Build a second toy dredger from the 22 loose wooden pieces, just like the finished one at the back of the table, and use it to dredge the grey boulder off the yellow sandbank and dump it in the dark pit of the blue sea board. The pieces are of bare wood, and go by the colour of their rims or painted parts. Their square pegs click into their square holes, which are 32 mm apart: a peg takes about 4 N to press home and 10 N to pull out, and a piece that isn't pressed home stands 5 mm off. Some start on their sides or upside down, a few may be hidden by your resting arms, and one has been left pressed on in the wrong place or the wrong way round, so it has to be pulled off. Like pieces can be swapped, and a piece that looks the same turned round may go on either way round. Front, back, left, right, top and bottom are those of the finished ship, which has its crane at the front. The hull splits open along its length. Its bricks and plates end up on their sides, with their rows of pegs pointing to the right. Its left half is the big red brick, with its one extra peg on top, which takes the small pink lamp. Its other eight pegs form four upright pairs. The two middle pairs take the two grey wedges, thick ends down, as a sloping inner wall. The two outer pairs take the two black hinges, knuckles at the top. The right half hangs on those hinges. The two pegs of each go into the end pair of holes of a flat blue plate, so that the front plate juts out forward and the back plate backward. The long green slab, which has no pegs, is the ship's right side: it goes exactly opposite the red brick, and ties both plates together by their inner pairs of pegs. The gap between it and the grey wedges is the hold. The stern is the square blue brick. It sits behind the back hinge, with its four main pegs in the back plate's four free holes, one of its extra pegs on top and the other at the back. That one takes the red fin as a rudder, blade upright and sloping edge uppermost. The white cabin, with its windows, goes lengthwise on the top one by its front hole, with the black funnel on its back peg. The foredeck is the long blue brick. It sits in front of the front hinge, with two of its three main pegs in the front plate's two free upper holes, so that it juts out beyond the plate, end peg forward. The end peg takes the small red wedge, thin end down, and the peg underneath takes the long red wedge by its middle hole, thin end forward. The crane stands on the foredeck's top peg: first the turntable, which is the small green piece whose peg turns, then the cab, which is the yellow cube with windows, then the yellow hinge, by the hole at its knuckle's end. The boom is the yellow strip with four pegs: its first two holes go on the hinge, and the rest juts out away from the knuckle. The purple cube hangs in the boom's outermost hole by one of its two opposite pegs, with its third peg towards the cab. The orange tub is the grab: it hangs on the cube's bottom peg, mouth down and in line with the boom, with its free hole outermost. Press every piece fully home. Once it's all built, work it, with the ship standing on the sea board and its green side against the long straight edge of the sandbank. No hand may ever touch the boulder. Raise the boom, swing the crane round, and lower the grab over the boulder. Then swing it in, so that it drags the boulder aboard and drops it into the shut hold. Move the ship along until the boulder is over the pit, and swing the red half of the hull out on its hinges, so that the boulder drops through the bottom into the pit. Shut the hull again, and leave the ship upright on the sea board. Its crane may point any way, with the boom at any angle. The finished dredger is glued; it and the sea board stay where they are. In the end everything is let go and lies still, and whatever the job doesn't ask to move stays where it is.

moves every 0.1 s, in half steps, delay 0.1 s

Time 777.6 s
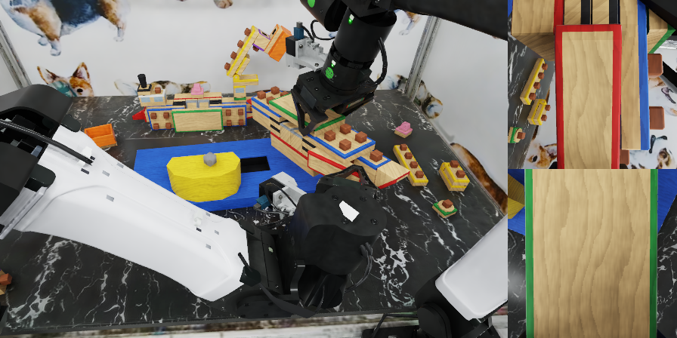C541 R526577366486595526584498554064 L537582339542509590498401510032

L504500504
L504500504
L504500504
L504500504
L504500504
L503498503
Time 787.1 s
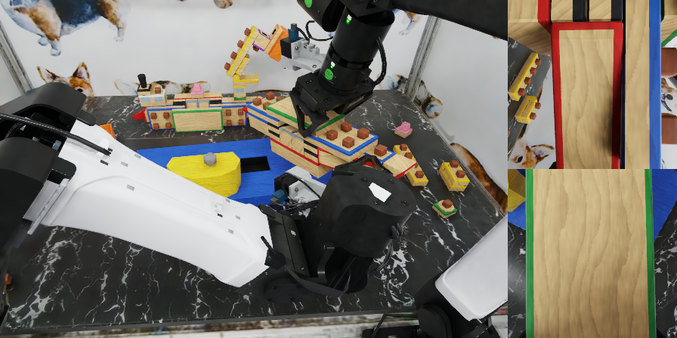C541 R527577365488596526581494558064 L543580342540509591491401514032

R437502442457518547490 L538492487510530493490
R428502442463514545490 L532492487507532498490
R421502443467508540490 L529490487500534500490
R423502442467506540490 L531490485499532501490
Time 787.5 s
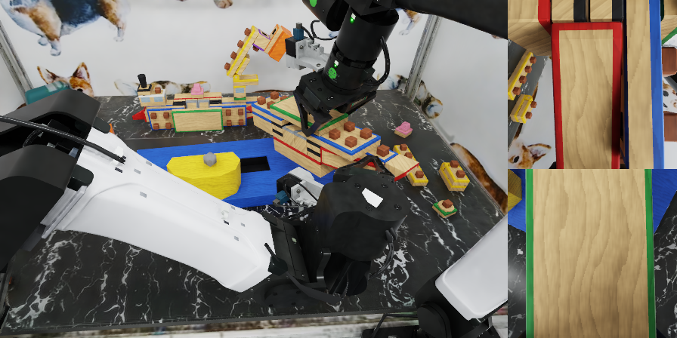C541 R527577366487596527582495557064 L543580343541506591491401511032

R424504441465506539490 L534490482499532501490
R424504441465506539490 L534490482499532501490
R424504441465506539490 L534490482499532501490
R424504441465506539490 L534490482497532500490
R425504439465506539490 L534490482497532500490
R424502441465506539490 L534488482497532500490
R424504441465506539490 L534490482499532501490
R425504439465506539490 L534490482497532500490
R424504441465506539490 L534488482497532500490
R424504441465506539490 L534488482497532500490
R424502441465506539490 L534490482497532500490
R435504449471506533490 L525492485497526503490
R446504459476508527490 L517494488499522504490
R457504470482508522490 L508498489497518506490
R467504479486508517490 L501502490497514509490
R477504486492508511490 L493506490497510511490
R487502493493508507490 L489512492497506514490
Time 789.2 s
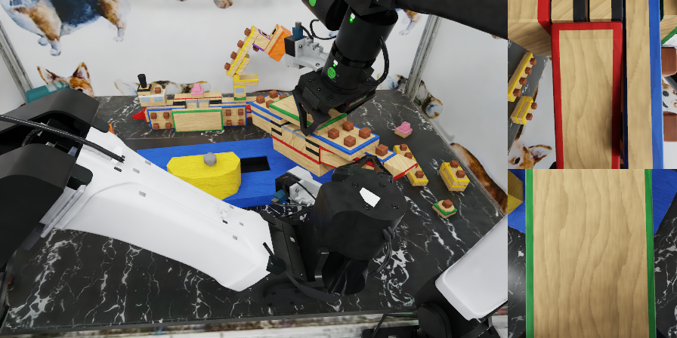C541 R527577366487595527582496557064 L543580343541507591491401511032

R494502497496508504490 L484514493497504514490
R500502500499508501490 L481516493499500516490
R504502504500508500490 L476518493497500517490
R510502507501508496490 L473520493497498517490
R514500511503510494490 L470522493499496518490
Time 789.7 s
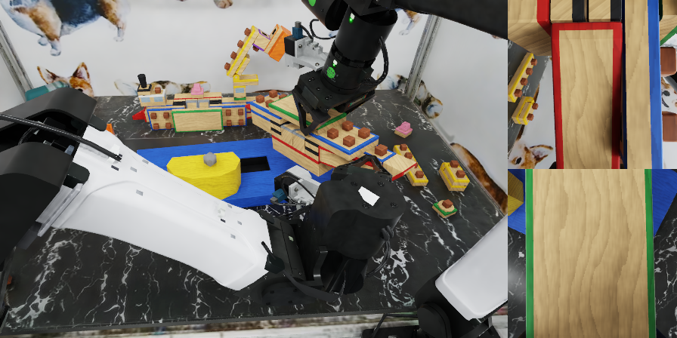C541 R527577366487595527583496556064 L542580343542507591492401511032

R520500514506508491490 L469524495499494518490
R526500517507508490490 L466526495498492520490
R526500517507508490490 L466526495498492520490
R521500515507508490490 L466524495498492520490
R520500514507506490490 L466526495498492520490
R520500514507506490490 L466526495499492518490
R520500514507506490490 L466524495499492518490
R521500515507506490490 L466526495499492518490
R521500515505506489490 L466524495499492518490
R520500514505506489490 L466524495499492518490
R520500514505506489490 L467524496499492518490
R520500514507506490490 L469524495499492518490
R520500514505506489490 L469524495499492518490
R520500514505506489490 L469524495499492518490
R520500514505506489490 L469524495499492518490
R520500514505506489490 L467524496499492518490
R523500514505506489490 L469524495499492518490
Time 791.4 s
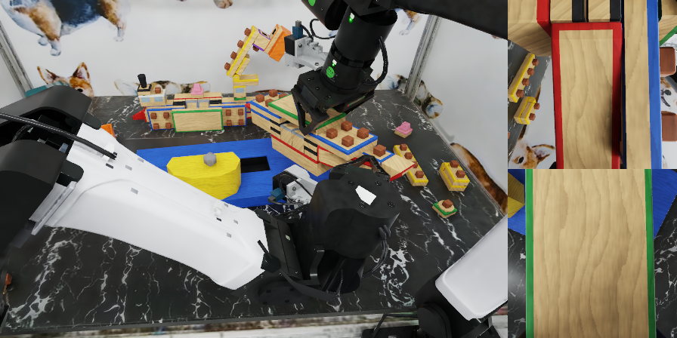C541 R526577366486595527583497556064 L541580343542508590494401511032

R526500514505504489490 L474524498497490517490
R526500514507504487490 L477524498499490516490
R526500514507504487490 L477524498499490516490
R526500514507504487490 L477524498499490516490
R526500514507504487490 L477524498499490516490
R526500514507504487490 L477524498499490516490
R526500514507504487490 L477524498499490516490
R526500514507504487490 L477524498499490516490
R526500514505504489490 L476522499500490514490
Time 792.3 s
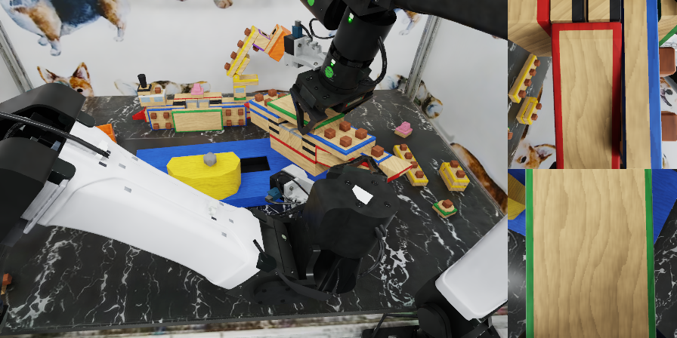C541 R526577366485595527584497555064 L541580343542508590494401512032

R524500512505504489490 L476522502500490514490
R524500512505502489490 L476522502500490514490
R524500512507502487490 L477522503500490514490
R524500512507502487490 L477522503500490514490
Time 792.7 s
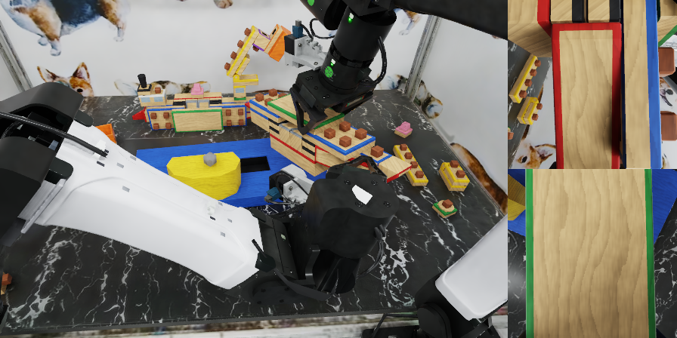C541 R526577366486595527584497554064 L541580342542508590494401512032

R519500510504502490490 L483518503500492511490
R511500505504500493490 L487514504500492508490
R511500505503500494490 L489514503500494508490
R506500503 L492512503499494507490
R500500500501500499490 L497510503500496506490
R499500499 L499508501
L504504501500498503490
L510502501500500500490
L510502501
L510502501
L510502501
L510502501
L508502500
L508502500
L506502500
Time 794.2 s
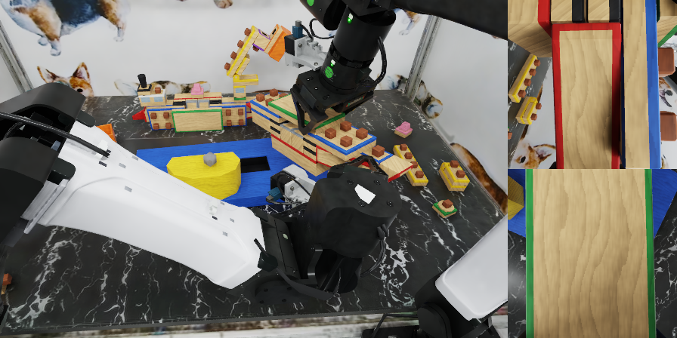C541 R526577366487595528584496554064 L541580343542508590494401512032

L506502500
L504502499
L504502499
L504502499
L504504499
L504502499
L504502499
L504502499
L504502499
L504502499
L504502499
L504502499
L504502499
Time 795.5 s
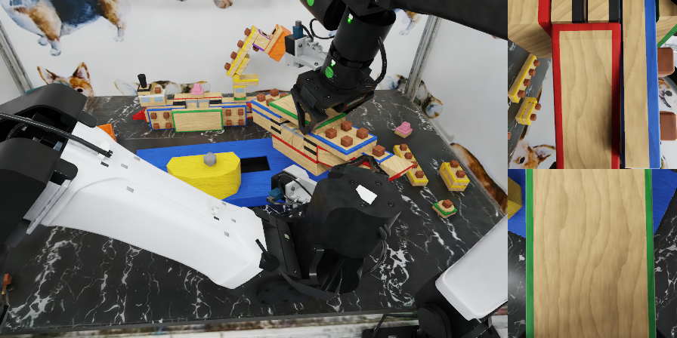C541 R526577366487595528584496554064 L541580343542508591493401512032

L503502500
R496500499 L503502500
R496500499
hold
R496498499
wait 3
R496498499 L503502500500502503535
R496498499 L503502500500502503535
R496498499 L503502500500502500529
R490500496496490504490 L501504499497502494500
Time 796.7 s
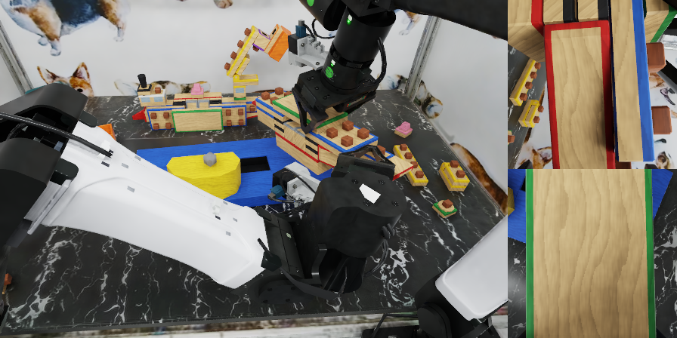C541 R527577367490595530587494550064 L542579343541508591499400509065

R489500495496488504490 L501506499496502490500
R487500493496488504490 L501506499494502489500
R487500493496488504490 L500506500493502487500
R489500495496488504490 L501506499493502487500
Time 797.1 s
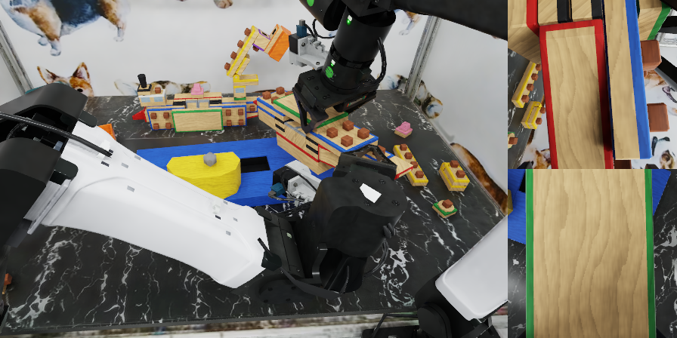C541 R527577367490595530587494550064 L542580343541509591501400509065

R489500495496488504490 L501504499494502486500
R489500495496488504490 L501502499494502486500
R487500493496488504490 L501502499494502486500
R487500493496488504490 L501502499493502485500
R489500495496488504490 L501502499493502485500
R489500495496490504490 L501502499494502483500
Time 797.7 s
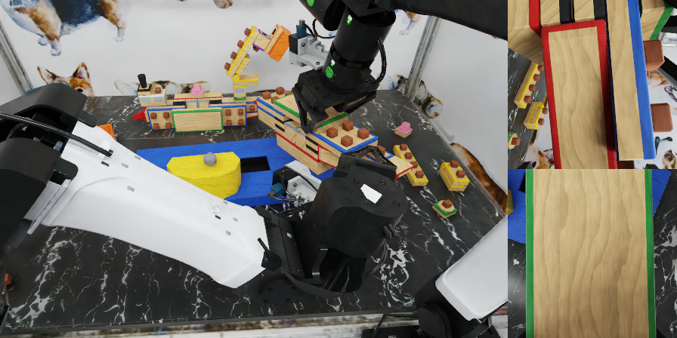C541 R527577367489595530587494550064 L542580343541509591502400509065

R489500495496490504490 L501500499494502483500
R489500495496490504490 L496500487494502483500
R489500495496490504490 L491498478494500483500
R489500495496490504490 L487498471494500483500
R491500494496490504490 L487498473494500483500
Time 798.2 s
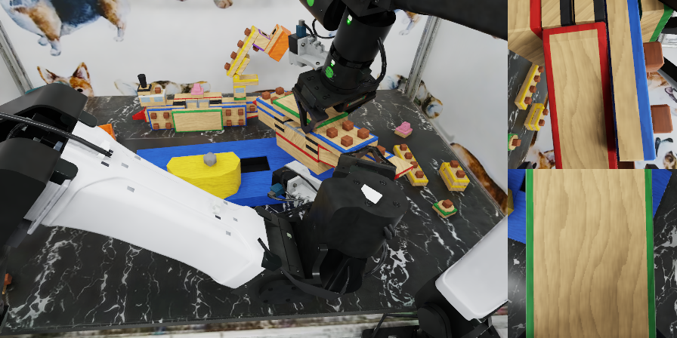C541 R527577367489595529586495551064 L541580342540509591502400509065

R493500496497492503490 L485496472494502480500
R496498499 L484488476493500479500
L483484478494500477500
L481478476493500476500
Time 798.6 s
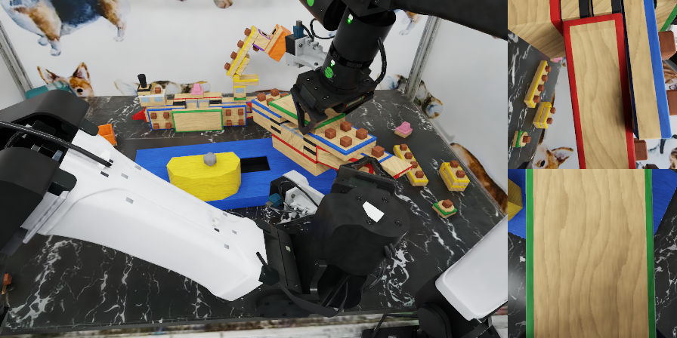C541 R526577366487595528584496554064 L540582339540510591505400509065

L480476475493500476500
L483476478494500475500
L486478483493500476500
L487484488493500476500
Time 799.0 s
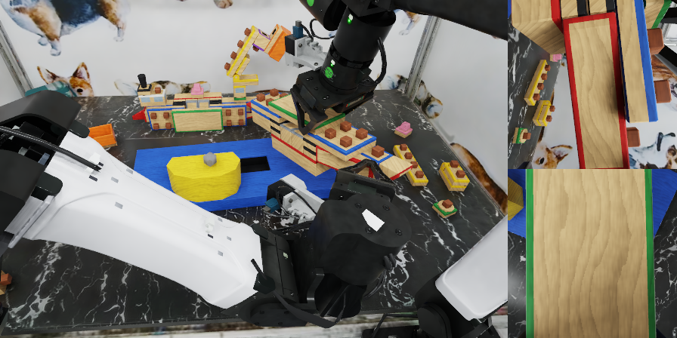C541 R526577366486595528584496554064 L539581337539509591504400508065

L489484492493502476500
L489484492493502476500
L490482490493502476500
L490480490493502476500
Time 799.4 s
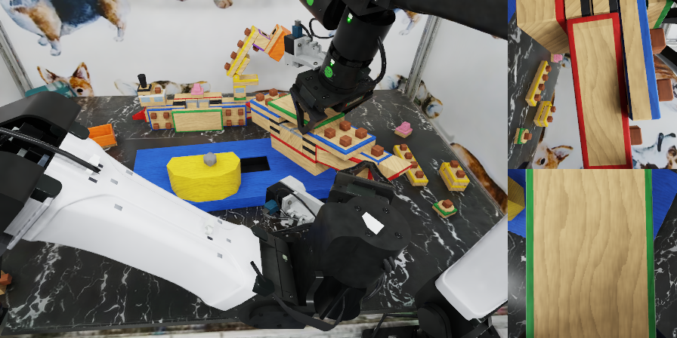C541 R526577366486595528584496554064 L539582337539509592504400508065

L491480492493502476500
L491480492493502476500
L491480492493502476500
L491480492493502476500
L491480492493502476500
L494482492494502477500
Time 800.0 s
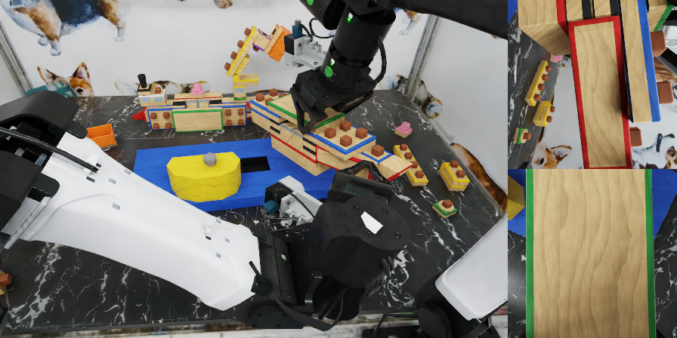C541 R526577366486595527584496554064 L538580336539509591500400509065

L497486492495502482500
L500496494496502487500
L500502497497502492500
L501502499497502494500
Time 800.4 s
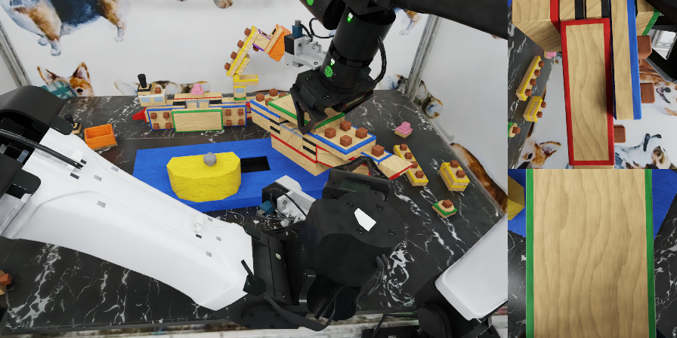C541 R526577366486595527584496554064 L538579336540508591497401510065

L501500499497502494500
L501500499497502494500
L501500499497502494500
R489474509503496503490 L497488489
R479446516506490506490 L493478479499502499500
R464440523509484511490 L485468472500504503500
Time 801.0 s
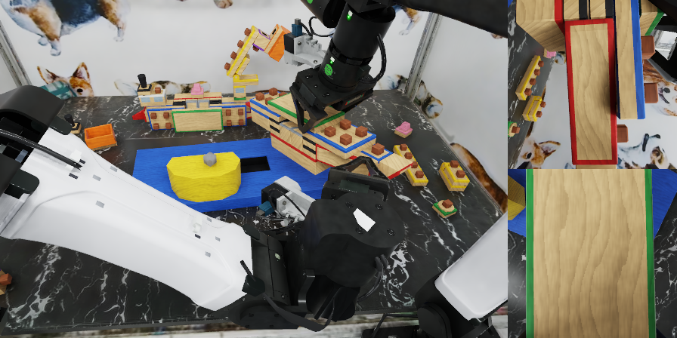C541 R524572368484594529583497556064 L537577334541508591495401510065

R458450523512478514490 L481466473502502510500
R458474515509474511490 L477470478502502516500
R455488515509470511490 L476476482503502520500
R451490519512470514490 L474478483505502524500
